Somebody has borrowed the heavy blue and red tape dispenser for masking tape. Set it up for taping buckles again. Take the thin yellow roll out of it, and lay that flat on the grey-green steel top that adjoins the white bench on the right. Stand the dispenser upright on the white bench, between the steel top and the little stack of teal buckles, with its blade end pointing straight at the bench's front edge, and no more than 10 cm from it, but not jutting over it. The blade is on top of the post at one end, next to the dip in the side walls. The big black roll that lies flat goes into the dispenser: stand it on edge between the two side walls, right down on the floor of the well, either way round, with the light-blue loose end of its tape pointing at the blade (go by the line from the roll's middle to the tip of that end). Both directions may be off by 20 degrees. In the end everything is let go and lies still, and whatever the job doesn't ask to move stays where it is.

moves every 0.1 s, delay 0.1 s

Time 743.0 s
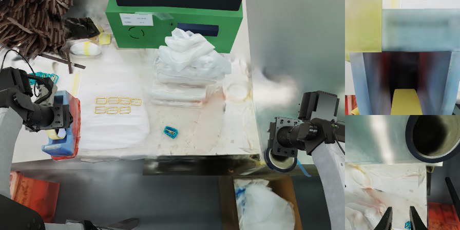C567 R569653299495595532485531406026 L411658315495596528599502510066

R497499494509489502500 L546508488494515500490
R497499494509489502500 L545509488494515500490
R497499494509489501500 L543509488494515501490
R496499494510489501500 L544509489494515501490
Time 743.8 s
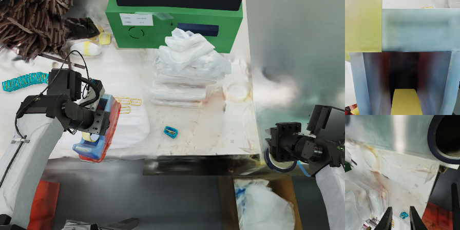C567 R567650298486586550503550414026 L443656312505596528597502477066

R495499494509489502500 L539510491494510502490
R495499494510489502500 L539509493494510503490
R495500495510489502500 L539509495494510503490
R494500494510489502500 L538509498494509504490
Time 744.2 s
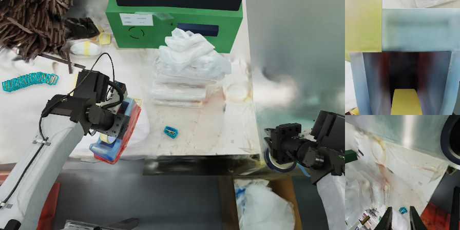C567 R566648297480580557511559420026 L458656310509596527593502464066

R494501494510488502500 L539508502495509504490
R494501494511488502500 L540508506495509504490
R494501495511488501500 L539507511496509504490
R493502494511488502500 L541507512496509504490
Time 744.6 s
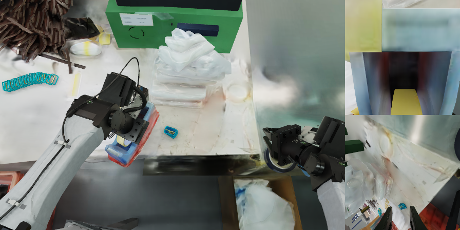C567 R565648297474573563518567428026 L472656308512596525588501453066

R493502494511488502500 L541508512496509505490
R494502493511489502500 L541509511496508505490
R493501493511488502500 L542510511496507505490
R493501493512488502500 L542510511497507505490
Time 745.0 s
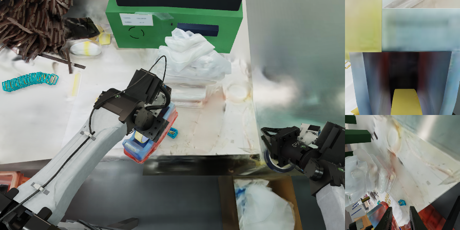C567 R563648297467566567525575438026 L486656309515596523582501443066

R493501494511488502500 L539510511497506505490
R493502493511488502500 L539510513498504505490
R493502494512488502500 L540511514498503505490
R493504493511489502500 L537512514499502505490
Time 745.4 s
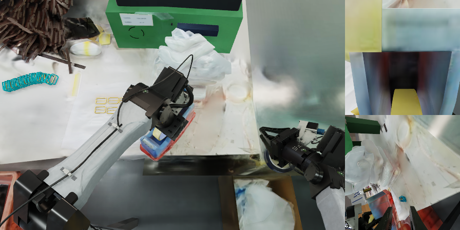C567 R562647297460558571531581451026 L499656310517596521578501437066

R493505493510488503500 L539512514499502504490
R493506493511488503500 L540512513499502504490
R493507494510488503500 L537511514500502504490
R492510492509488503500 L539513514500502504490
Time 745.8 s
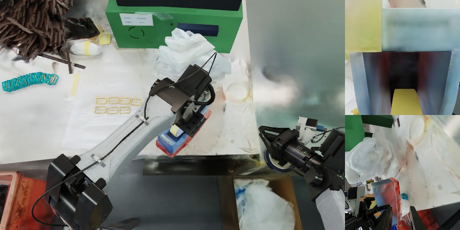C567 R561646297452549573535587465026 L513657313518596521575500434066

R492509493510487503500 L540514514500502505490
R494509492509489503500 L533514512500501505490
R493509492511487504500 L532519512500501505490
R492508492512486504500 L532523512500501505490
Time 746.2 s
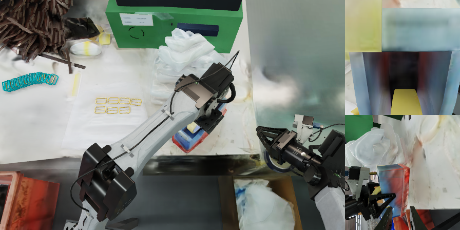C567 R560646297444541572538590478026 L525660316519596520573500432066

R491508492514484504500 L527529512500501505490
R491507492515484504500 L523534510501501505490
R494505492512488503500 L512528506500501505490
R495504492510490503500 L507525505500500505490
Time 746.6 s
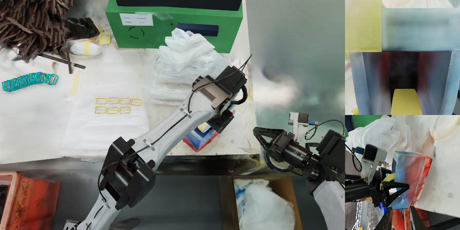C567 R558648297434532568539592495026 L534667318518597518572500431066

R496502493510491503500 L505521506502500504490
R498503494509492503500 L505519507503500503490
R500502495507494503500 L503518505502500504490
R501500496506496502500 L498523499499500506490
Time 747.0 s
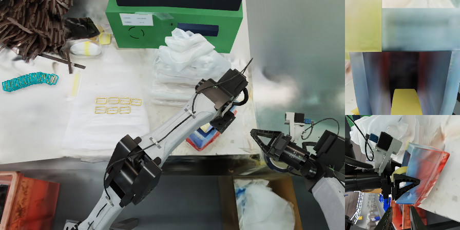C567 R557649296428526565538592505026 L537670320520596521572500431066

R502499497506497502500 L495527495498500508490
R502499497505497502500 L495530495498500508490
R502500498504497502500 L495533495498500508490
R503500498504498502500 L494531494497500508490
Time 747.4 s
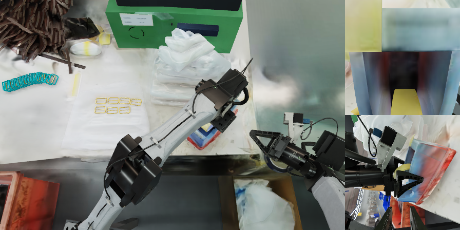C567 R556649295426524563538592509026 L537671321521595522572500431066

R504499499504498502500 L494530494497500508490
R504499499503499502500 L494530494497500508490
R503499500 L495529495498500507490
L494527495498500508490
